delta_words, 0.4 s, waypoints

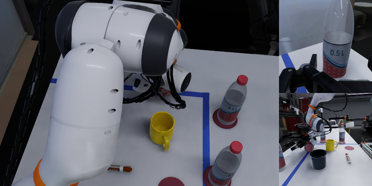R -110 817 804, -75 24 61, 63 0 77, 88. Camera 938, 0 80 60, 100 0 0

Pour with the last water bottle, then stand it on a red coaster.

R left 56 down 15 away 42 tipaway 0 close 1
